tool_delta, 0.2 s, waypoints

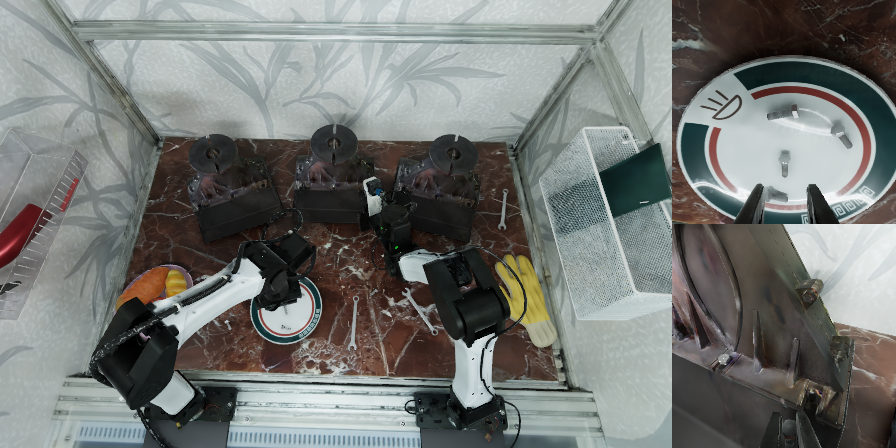R 70 841 483, -36 27 89, 93 -1 38, 10. L -141 869 210, -1 100 -1, 96 1 28, 27. Camera 927, -1 90 43, 100 1 0

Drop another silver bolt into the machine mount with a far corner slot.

R536507502497514501490 L501501499499501500501
